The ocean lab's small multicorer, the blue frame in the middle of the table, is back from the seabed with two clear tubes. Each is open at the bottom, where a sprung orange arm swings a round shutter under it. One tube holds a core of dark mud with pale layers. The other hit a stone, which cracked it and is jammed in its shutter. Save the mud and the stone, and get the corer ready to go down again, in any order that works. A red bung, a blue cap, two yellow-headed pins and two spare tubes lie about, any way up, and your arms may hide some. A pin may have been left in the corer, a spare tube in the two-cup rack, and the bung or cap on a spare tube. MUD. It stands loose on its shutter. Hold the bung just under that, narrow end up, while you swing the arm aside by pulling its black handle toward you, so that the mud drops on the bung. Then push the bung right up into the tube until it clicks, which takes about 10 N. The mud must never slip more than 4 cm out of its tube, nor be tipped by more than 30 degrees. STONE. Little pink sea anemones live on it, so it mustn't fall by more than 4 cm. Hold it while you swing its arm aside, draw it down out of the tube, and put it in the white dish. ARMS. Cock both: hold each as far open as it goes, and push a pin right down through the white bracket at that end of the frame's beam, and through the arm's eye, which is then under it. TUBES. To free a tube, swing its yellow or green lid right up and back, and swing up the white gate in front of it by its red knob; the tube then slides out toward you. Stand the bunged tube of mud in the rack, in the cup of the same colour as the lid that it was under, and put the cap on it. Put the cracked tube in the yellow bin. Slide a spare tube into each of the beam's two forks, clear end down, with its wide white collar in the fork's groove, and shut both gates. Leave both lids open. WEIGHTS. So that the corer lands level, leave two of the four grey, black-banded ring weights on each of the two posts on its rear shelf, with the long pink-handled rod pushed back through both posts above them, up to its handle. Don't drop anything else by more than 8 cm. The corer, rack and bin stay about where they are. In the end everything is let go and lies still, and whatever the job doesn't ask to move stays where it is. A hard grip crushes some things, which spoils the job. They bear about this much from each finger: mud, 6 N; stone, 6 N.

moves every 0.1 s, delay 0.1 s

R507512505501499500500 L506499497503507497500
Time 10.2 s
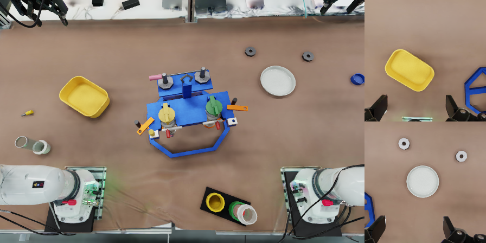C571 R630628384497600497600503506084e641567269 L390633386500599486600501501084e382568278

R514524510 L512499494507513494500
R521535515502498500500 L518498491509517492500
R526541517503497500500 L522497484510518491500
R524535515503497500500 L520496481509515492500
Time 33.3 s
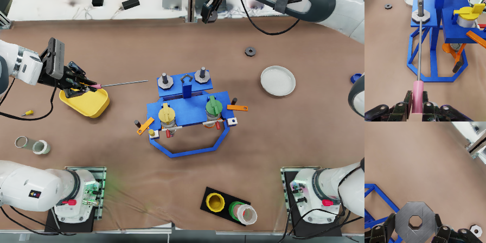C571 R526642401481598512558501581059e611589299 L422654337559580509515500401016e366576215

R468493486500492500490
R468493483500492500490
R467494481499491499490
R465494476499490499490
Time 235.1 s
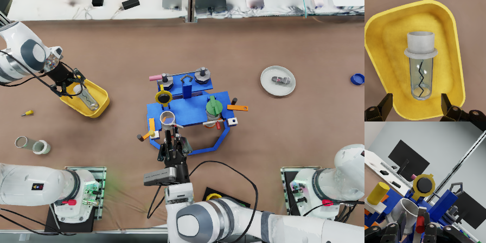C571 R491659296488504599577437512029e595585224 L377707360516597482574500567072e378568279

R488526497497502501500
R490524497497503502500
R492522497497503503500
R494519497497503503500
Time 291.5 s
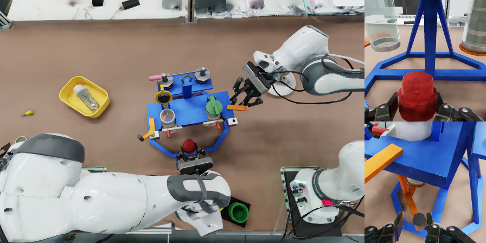C571 R554685331443576469452500588036e701627304 L507710297482542589598502519054e440591248

L520503533510506500490
L523503533511505500490
L525502532512504501490
L526501532513504502490
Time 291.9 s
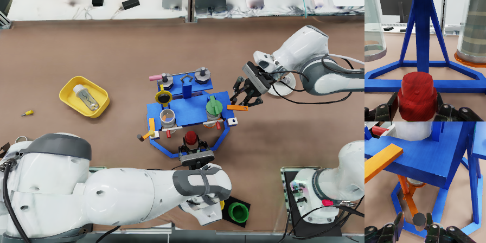C571 R554685331443576469452500588036e701627304 L510711306483535592598501518054e443595249

L527501531513503502490
L528502530513503502490
L531501526512503502490e521532495
L532501521510504502490e518531495
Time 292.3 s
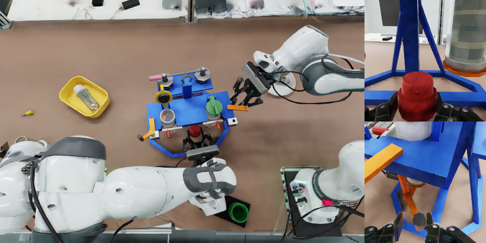C571 R554685331443576469452500588036e701627304 L515712315482525595598500519054e448602249

L528499514507504502490
L526498510505504503490
L525497508504504503490
L523496508503504503490
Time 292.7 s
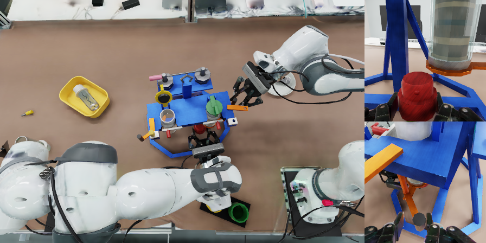C571 R554685331443576469452500588036e701627304 L521713317482521596598498519054e452608248

L520496508503504503490
L518497507502504504490
L517498507502504504490
L517498507502504504490
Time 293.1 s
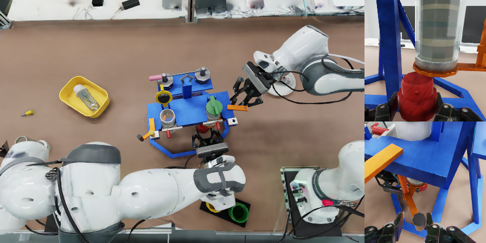C571 R554685331443576469452500588036e701627304 L525712318483520596598498518054e453610248

L517498507502504503490
L515498507502503503490
L513499507502503504490
L510499507502503504490
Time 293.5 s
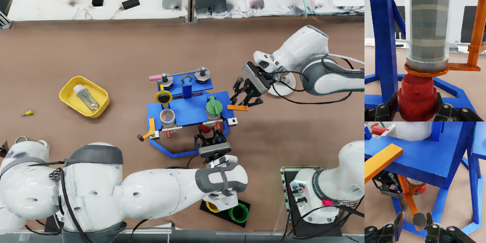C571 R554685331443576469452500588036e701627304 L527712318483520596598498518054e454611248

L508499506502503504490
L507499506502503503490
L506499506502503503490
L506498506502503503490
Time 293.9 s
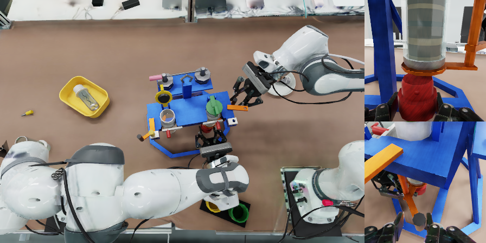C571 R554685331443576469452500588036e701627304 L528712318483519597598498518054e454612248

L506498506502503503490
L507498506501503503490
L507498506501503503490
L506499505501503503490
L506499505501503503490
L505499505501503503490
L505499505501503502490
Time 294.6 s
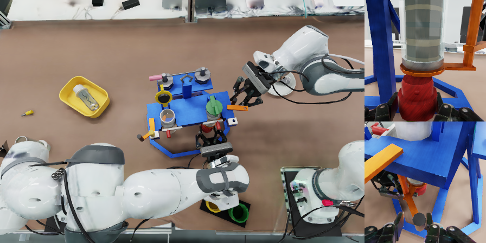C571 R554685331443576469452500588036e701627304 L528712319483519597598499517054e454612248

L505499505501503502490
L505499505501503502490
L505499505501502502490
L505499505501502502490
L505500505501502502490
L504500505501502502490
L504500505501502502490
L504499505501502502490
L504499504501502502490
L505499504501502502490
L505497504501502502490
L505494504501502502490
L505492504501502502490
L504490503501503502490
L504491503501503502490
L503492503500503503490
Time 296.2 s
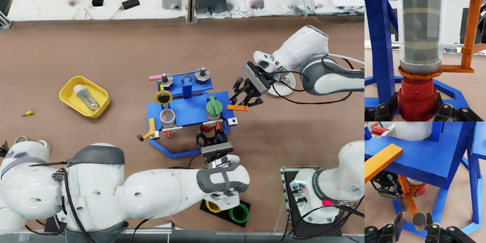C571 R554685331443576469452500588036e701627304 L528711319483519597598498517054e454612248

L503492503500503503490
L503492503500503502490
L503492503500502502490
L503492503500502502490
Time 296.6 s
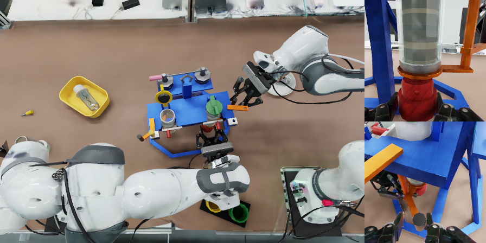C571 R554685331443576469452500588036e701627304 L529711319483518597598499517054e454612248

L503492503500502502490
L502493503500502502490
L502494503500502502490
L501494503
L501495503
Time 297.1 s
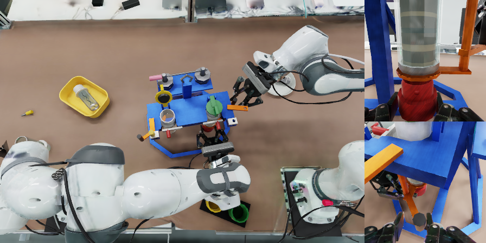C571 R554685331443576469452500588036e701627304 L529710319483518597598499517054e454612248

L501495503
L501495503
L501495503
L501495503
L500496503
L499498502
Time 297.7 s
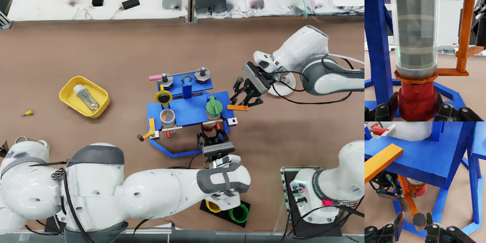C571 R554685331443576469452500588036e701627304 L530709319484518597599500516054e454612248

L497500501
L497501500
L497502499
L497502499
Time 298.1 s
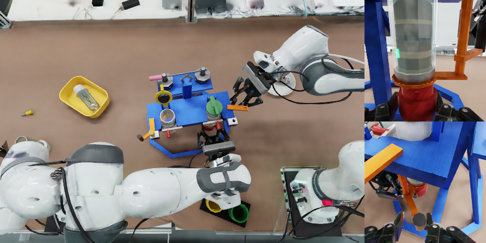C571 R554685331443576469452500588036e701627304 L530709320484517597599500516054e454611248

L497502499
L497502499
L497502499
L498502499
L499502499
L500502499
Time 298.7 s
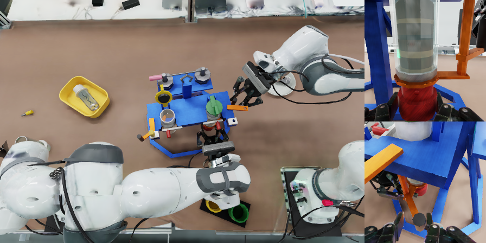C571 R554685331443576469452500588036e701627304 L529709320484518597599501516054e454611248

hold
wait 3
R505500494
R510500489
R514499484
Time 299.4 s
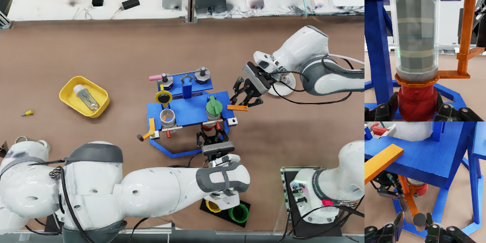C571 R554685330444576469452500587036e701626303 L529709319484518597599501516054e453611248

R517499481
R517500476
R516500473
R514500470
